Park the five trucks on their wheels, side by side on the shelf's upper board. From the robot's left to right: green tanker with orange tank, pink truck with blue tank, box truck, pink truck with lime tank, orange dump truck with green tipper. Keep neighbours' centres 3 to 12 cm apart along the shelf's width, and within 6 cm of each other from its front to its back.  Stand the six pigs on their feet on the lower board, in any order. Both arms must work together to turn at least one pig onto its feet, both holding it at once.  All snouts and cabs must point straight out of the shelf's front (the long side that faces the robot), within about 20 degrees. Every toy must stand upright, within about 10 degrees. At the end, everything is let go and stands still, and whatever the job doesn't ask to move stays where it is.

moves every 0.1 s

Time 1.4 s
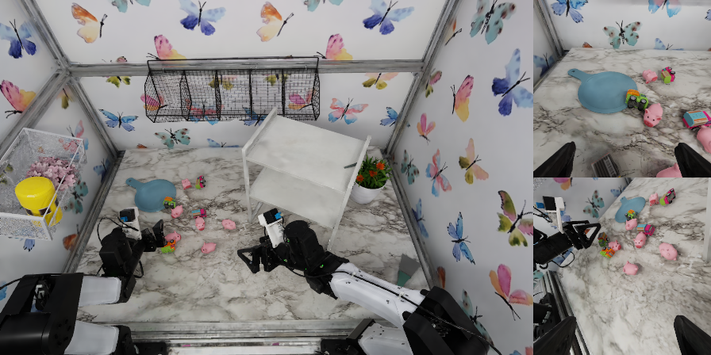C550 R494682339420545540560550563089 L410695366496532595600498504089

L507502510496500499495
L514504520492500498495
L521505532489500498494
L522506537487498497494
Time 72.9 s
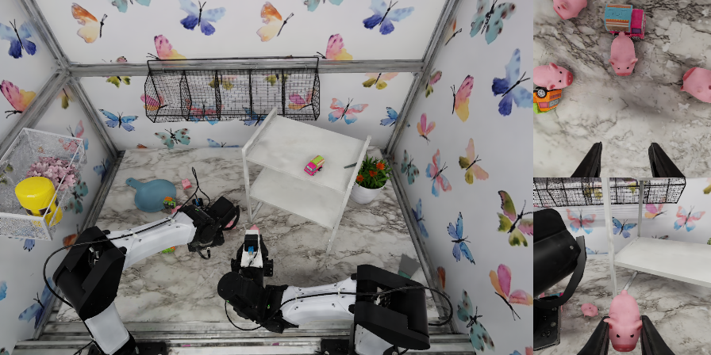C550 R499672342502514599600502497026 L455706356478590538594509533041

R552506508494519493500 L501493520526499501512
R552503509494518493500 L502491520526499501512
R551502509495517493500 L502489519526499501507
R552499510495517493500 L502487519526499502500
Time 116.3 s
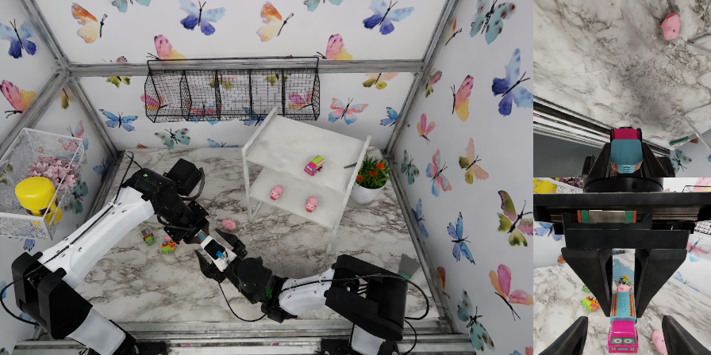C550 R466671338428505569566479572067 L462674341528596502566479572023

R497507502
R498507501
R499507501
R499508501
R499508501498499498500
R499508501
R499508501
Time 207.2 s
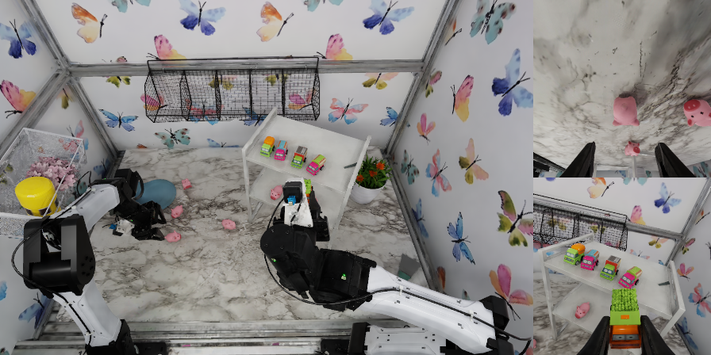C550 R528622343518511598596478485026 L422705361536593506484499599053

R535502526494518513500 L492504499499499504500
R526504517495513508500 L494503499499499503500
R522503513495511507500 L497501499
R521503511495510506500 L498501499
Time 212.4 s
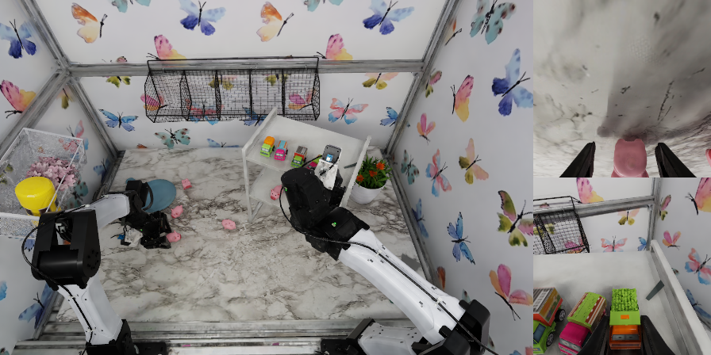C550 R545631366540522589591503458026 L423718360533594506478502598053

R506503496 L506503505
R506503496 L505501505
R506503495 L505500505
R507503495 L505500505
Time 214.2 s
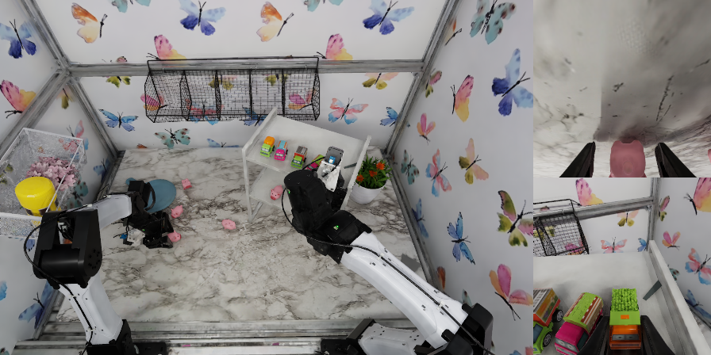C550 R545631366540521589591505458026 L425719361534594507479500598053

R503503498498501498500
R502503498498501498500
R502503498498501498500
R502503498498501498500
R502502498498501498500
R502502498498501498500
R502502499498501498500
R502502499498501498514 L500500501500500500468
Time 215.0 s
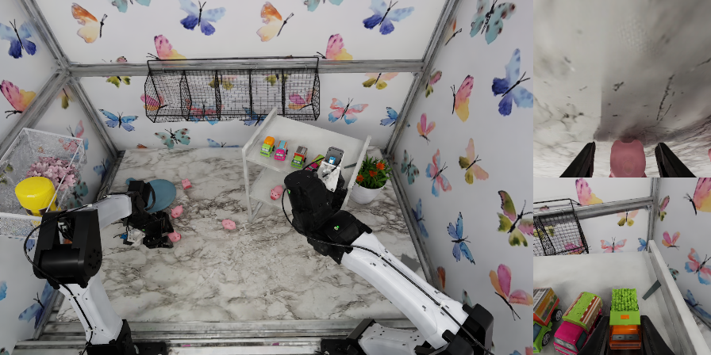C550 R546631366540521589591505458028 L425719361534594507479500598046

R502502498498501498514 L500500501500500500468
R502502499499501498509 L500499501500500500482
hold
hold
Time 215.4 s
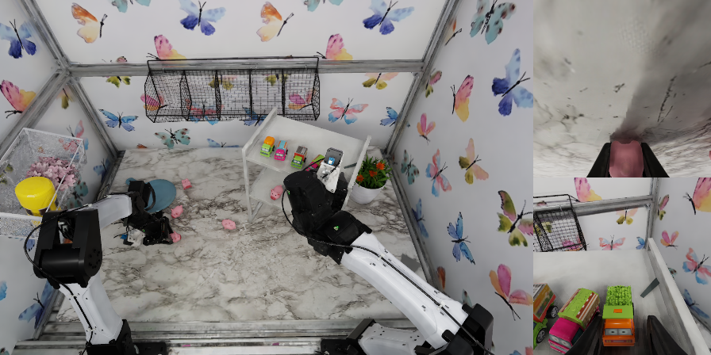C550 R546632365541522589591502458039 L425719361534594507479500598023

hold
R501498500
R501498500
R501498500
R501498500
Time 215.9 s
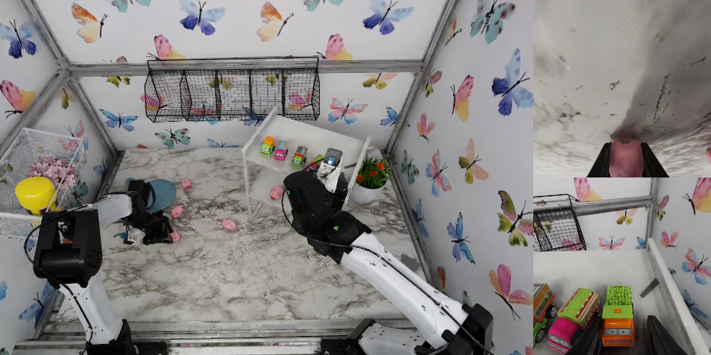C550 R546632365541522589591502458039 L425719362534594507479500598023

hold
hold
hold
hold
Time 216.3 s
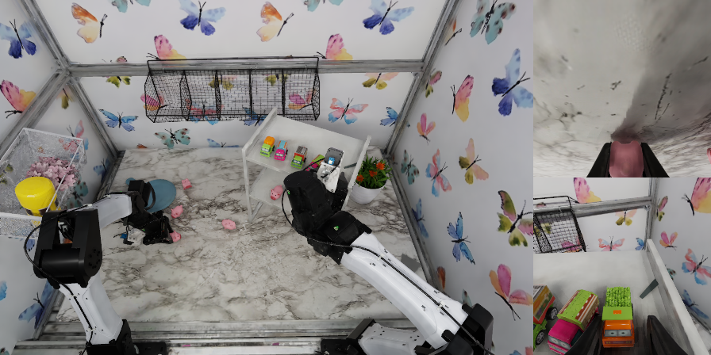C550 R546632365541521588590502457039 L425719362534594507479500598023

hold
R496489494 L497487499500500500495
R491478488 L495474499500500500507
R483473481500497499500 L500461498502504500500
R476475476499494499500 L508453496503508500500
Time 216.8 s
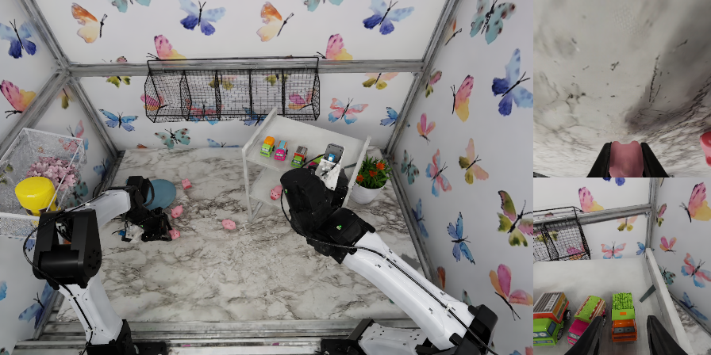C550 R543625362540520590591504459039 L425713362534594506480501598023

R479489479497494497500 L510456494504509500500
R478509484496492495500 L517467491504513500500
R476524489497489494500 L523480488503517500500
R473532490497487494500 L524487489503518499500
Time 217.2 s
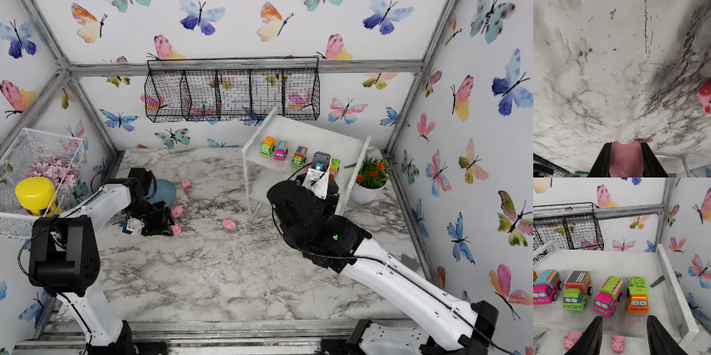C550 R537627357532521592594498467039 L430705361535594504492499600023

R470531491499485495500 L525486492505519499500
R466526492500483498500 L525485495507519499500
R464526493500482499500 L525484496507519499500
R462526493500481499500 L526483496508519498500
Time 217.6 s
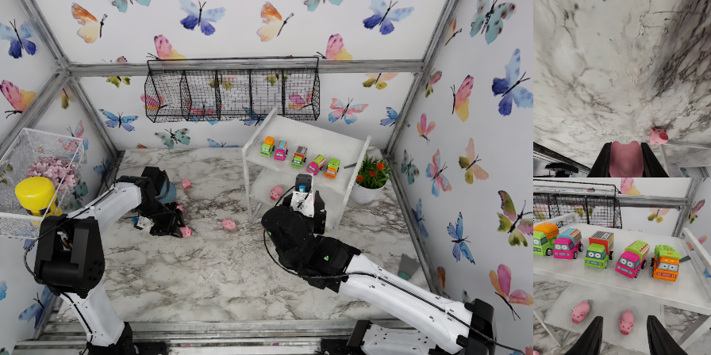C550 R529639353521520596598491481039 L439703359536593500510497599023

R461527493500480499500 L526483496508519498500
R461526493500480499500 L525484496508519498500
R460525492500479499500 L525483496508519498500
R459525492500479499500 L526483497508519498500
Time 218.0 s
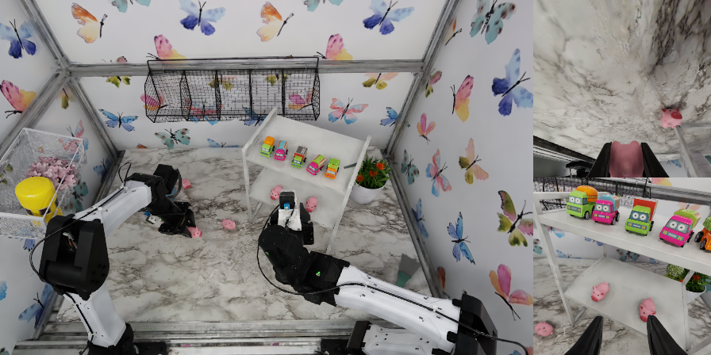C550 R520649351506521598599486497039 L447700358537593497527492596023

R459524491500479499500 L525484496507519499500
R458526491500479499530 L526486495507519499500
R456528491500479499530 L526488495506520499500
R457529491499479498516 L524491495506519499500
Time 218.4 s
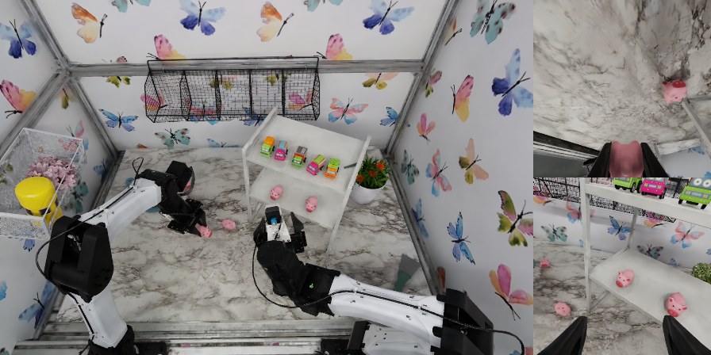C550 R513658348492522597598483512068 L455697357537593496542487590023

R456530490499478498500 L524491496505519499500
R456528489499478499500 L524493495505519499500
R456528488500478499500 L524494495505519499500
R456528488500478499500 L525494495505520499500
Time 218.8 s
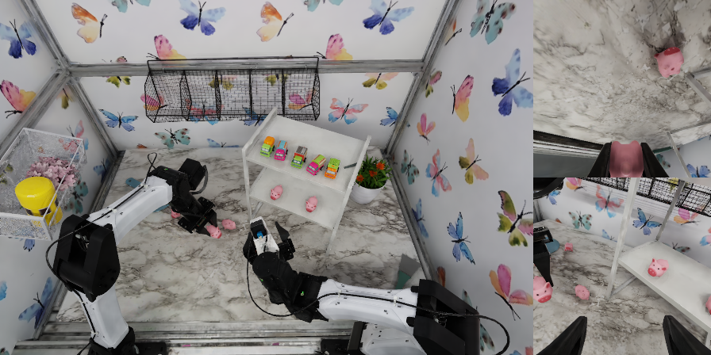C550 R503669346477525594593478529068 L463694356537593494557482580023

R458525488500479500500 L523494496504519499500
R461521488500481501500 L520495497504517499500
R466515489500483501500 L516497497503514499500
R470512490500485502500 L512497496503512499500
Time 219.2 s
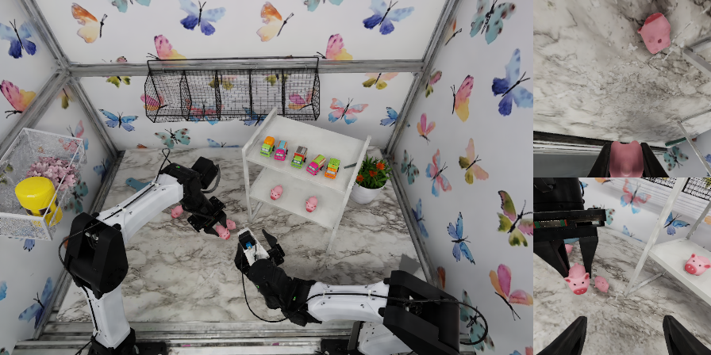C550 R494678343463527589587474543068 L471692355537593490570479568023

R474510491500487502500 L510498498503510499500
R477509491499488501500 L509498499503509499500
R479509491499489501500 L508498500502508499500
R481508491499490501500 L507499500502507500500
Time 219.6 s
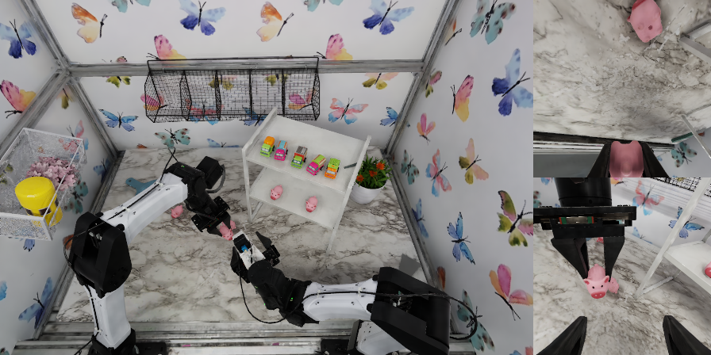C550 R491681342457527586583475549068 L474691354536593489574478563023

R482509491499491500500 L506499500502506500500
R483510491499491500500 L506500500502506500500
R483510491499491500500 L506499500502506499500
R485508492499492500500 L504500501502505499500
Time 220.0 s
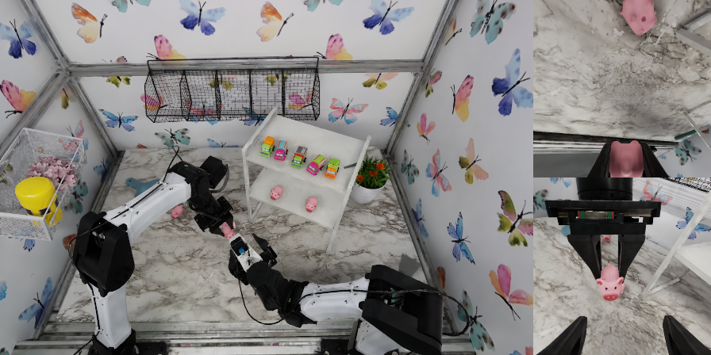C550 R488683342454527585581474552068 L476690354536593488577478560023

R487506493499494500500 L502500501502504499500
R489503493499494501500 L501500502502503500500
R490503494499495501500 L501500502502503500500
R490503494499495501500 L502500502502503499500
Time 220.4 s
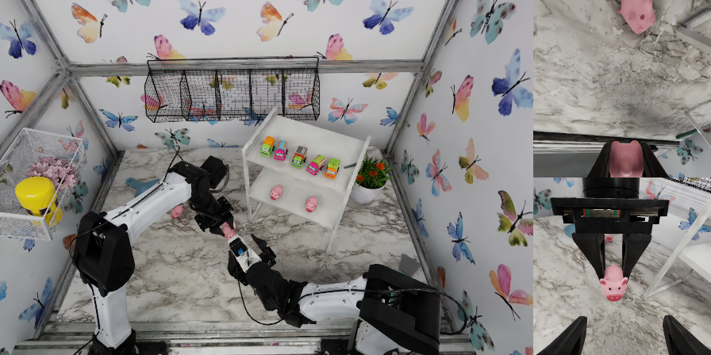C550 R488683341453527584581474553068 L476690354536593488577478559023

R490504494499495501500 L501501502502503499500
R491504494499495500500 L501501502502503500500
R491504494499495500500 L501501502502502500500
R491505494499495500500 L501501502
R491505494498496500500 L501501502
R491505494498496500500 L500501503
R491505494498496500500 L500501503
R491505494499496500500 L500501503
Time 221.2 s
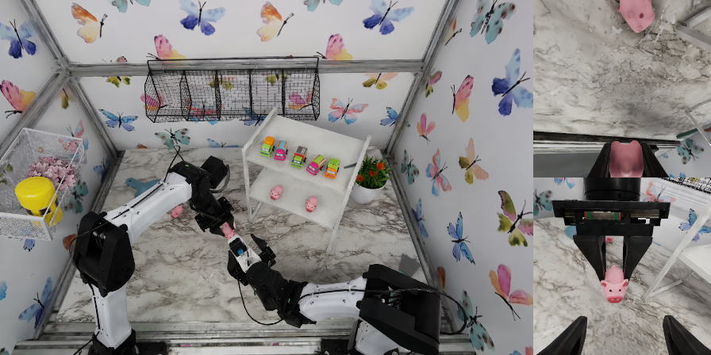C550 R488683341453527584580474553068 L476690354536593488578478559023

R491505494499496500500 L500501503
R492504495499496500500 L500501503
R493501496499497501500 L500501503
R494501496499497501500 L500501503
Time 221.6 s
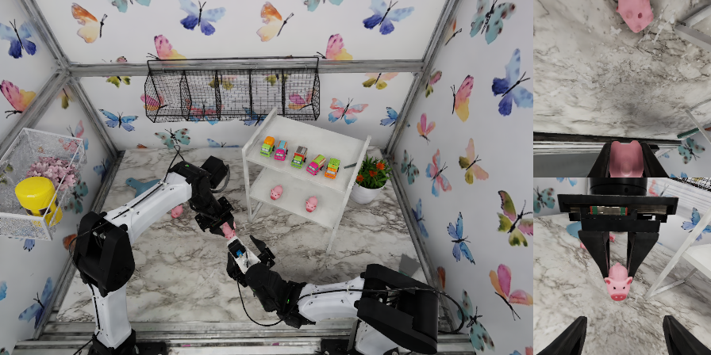C550 R487684341452527584580473554068 L476690354536593488578477558023

R494500497499497501500 L500501502
R494501497499497501500 L500501502
R494501497499497501500
R494501497499497501500
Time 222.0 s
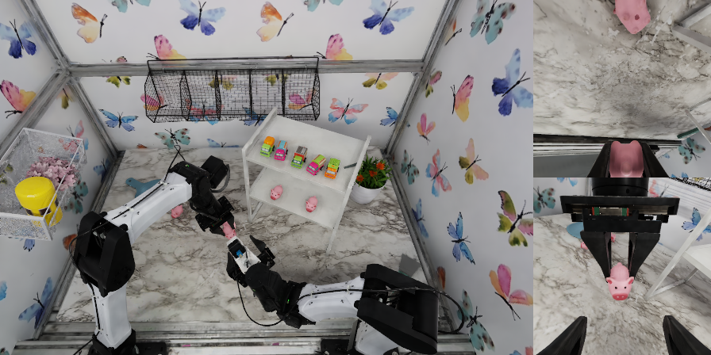C550 R487684341452527583580473554068 L477690354536593489579476557023

R494501497499497501500
R494501497499497501500
R494501497499497501500
R494500497499497501500
R495500497
R496500498
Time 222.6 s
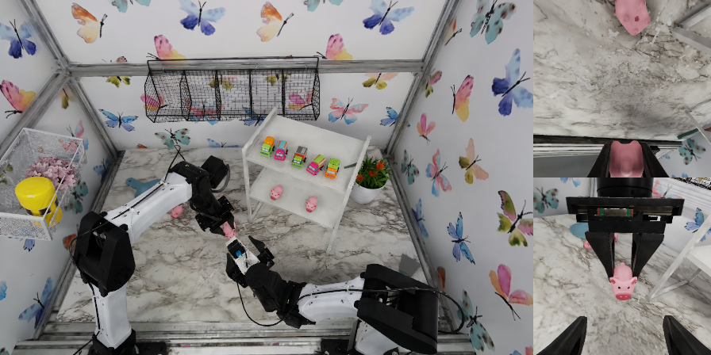C550 R486684340451528582579474556068 L476690354536593489579477557023

R497500498
R497500499
R495501508496499500500
R492502516493499500500 L501500499
R489503522493499500500
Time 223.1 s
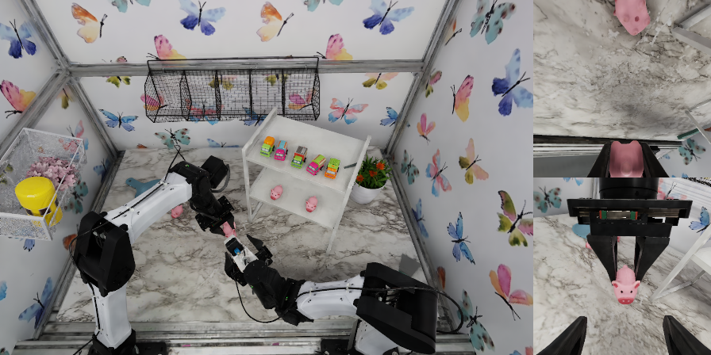C550 R485684342450530581578475557068 L476690354536593489579477557023

R489506521494499500500
R489509515495498500500
R490509511496498500500
R491504511
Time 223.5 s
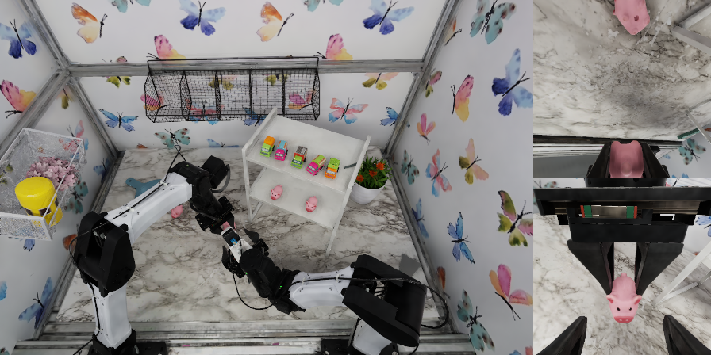C550 R482687347449534579577476559068 L477690354536593489579476557023

R492501510
R492499510
R493499510
R493498511
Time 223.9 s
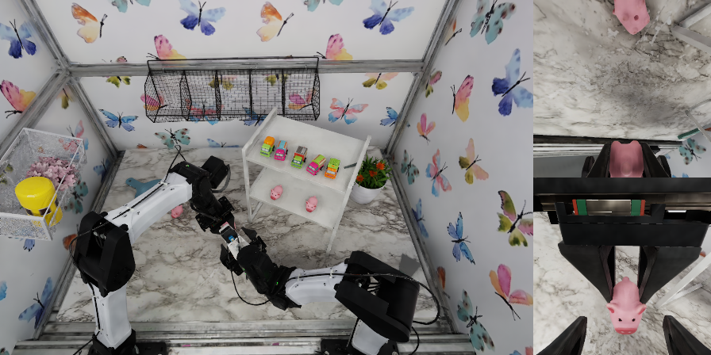C550 R481688349449535579577477560068 L477690354536593489579476557023

R494497510
R494496508
R495494506
R496494505
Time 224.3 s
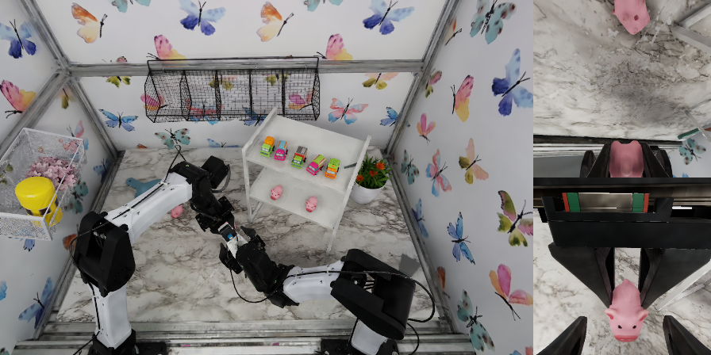C550 R480689350449536578577477560068 L477690354536593489579476557023

R496494505
R497494505
R497494505
R497494505
R497494505
R497494505
R497495504
R498497502
hold
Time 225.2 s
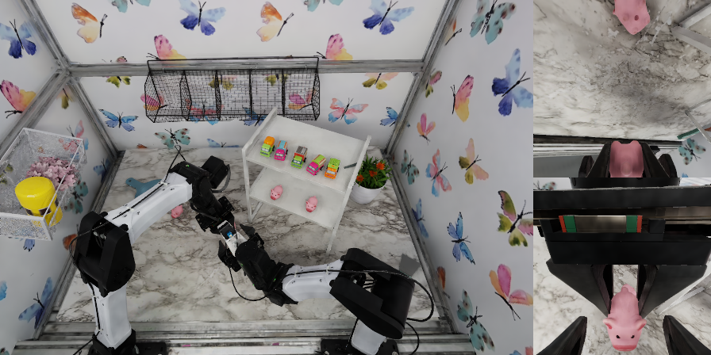C550 R479687351449534579577478560068 L477690354536593489579477557023

hold
hold
R500500500500500500460
R500500500500500500460
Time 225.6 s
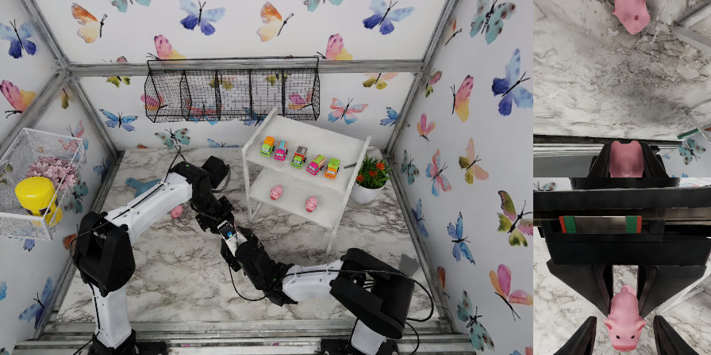C550 R479687351449534579577478560051 L477690354536593489579477557023

R500500500500500500470
R500500500500500500490
R499500499500500500493
R500500500500500500495
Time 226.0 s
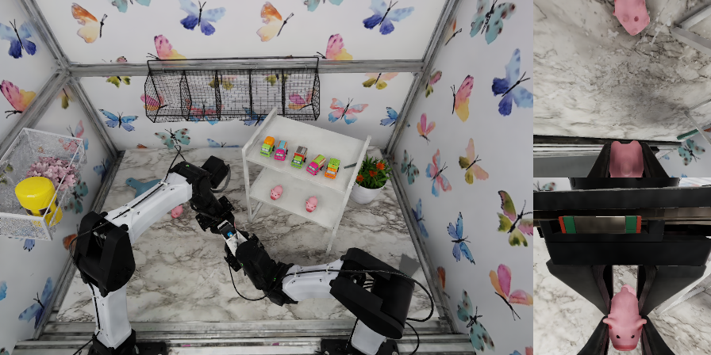C550 R479687351449534579577478560026 L477690354536593489578477558023

R500500500500500500495
R500500500500501500495
R500500500500500500505
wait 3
R500500500500500500507 L500500499500501500520
L500500500500501500520
L500500500500501500512
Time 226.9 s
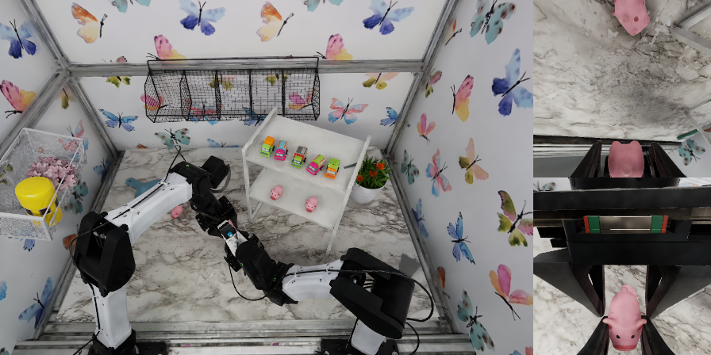C550 R479687351449534579577478560026 L477690354536593489578477557042

hold
hold
hold
hold
hold
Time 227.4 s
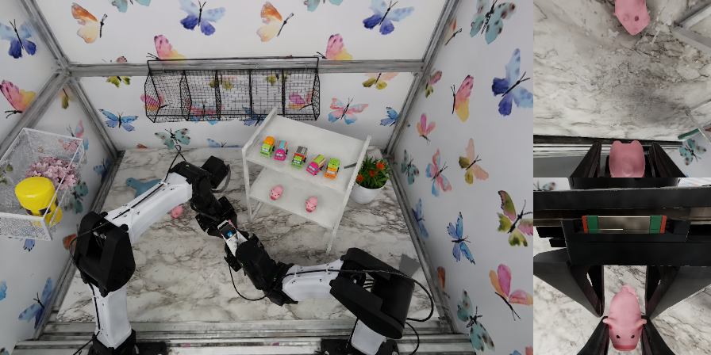C550 R479687351449534579577478560026 L477690354535593489579477557042

R507496490500502500500 L493489503501501500500
R515491480500504501500 L485478506502501500500
R530487481500511502500 L477478511508504501500
R541484484500518503500 L470483514514507502500
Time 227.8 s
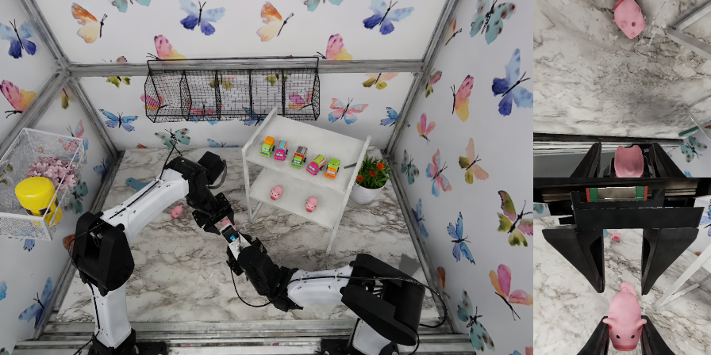C550 R482684348451532581580480557026 L473687356535593490580476554042

R550485494499524504500 L466493513520510503500
R556491498498528503500 L465497513524512504500
R559495498497530502500 L467499518528513503500
R560495497497531502500 L469501524530514503500
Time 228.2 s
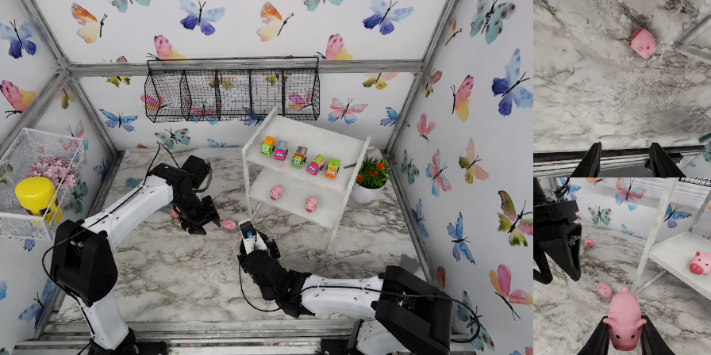C550 R495677348469529590592486536026 L463689356531595500587472541042

R561495497497531501500 L470503527532514503500
R561493497498531502500 L471502529532514503500
R546495497499523500500 L480496526527511502500
R546492498500523501500 L481493527527511502511
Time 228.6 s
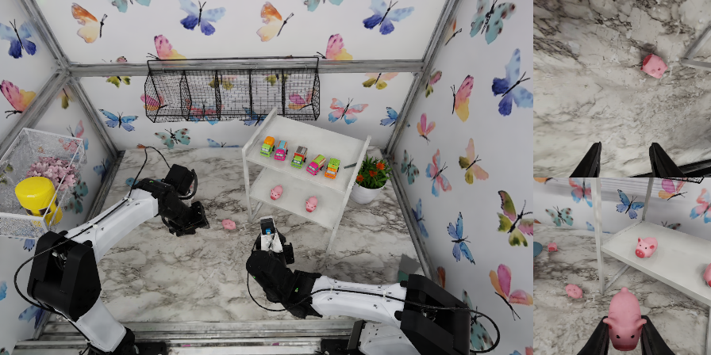C550 R508675348491531595599491513026 L454694359529594516592468523044

R549490498500524501500 L480494527528511502511
R542490498500520501500 L482494522524508502507
R546487497500522502500 L479494524526509502500
R551488496500525501500 L478493528529511502500
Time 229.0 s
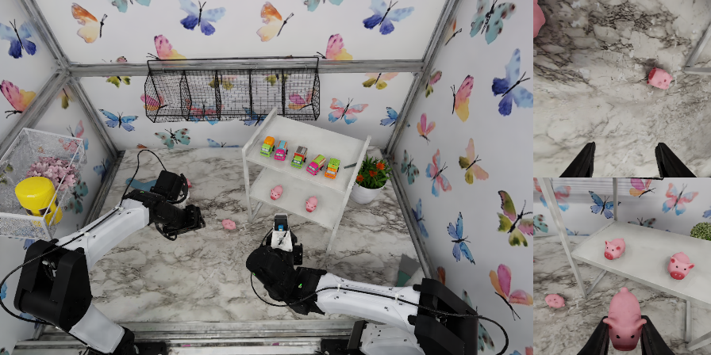C550 R516672348503531595600495498026 L449696362529592526594467511053

R557486496500529501500 L473496528531513503500
R561485494500530501500 L472495529533514503500
R560487493500528500500 L474493531534515503500
R557491491499526498500 L476491531535516502500
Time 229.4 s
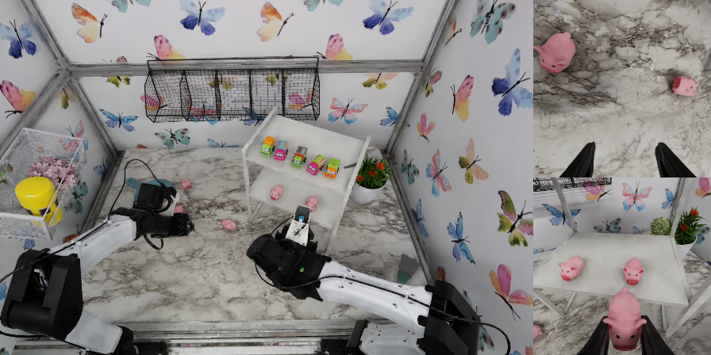C550 R529667349525534591596504472026 L439702365529587540595471495053

R542496491499518495500 L477488533536517502500
R529498491499511493500 L478486532537517502500
R520499491500506493500 L478485532538518503500
R516497494501504493500 L480485531537518503500
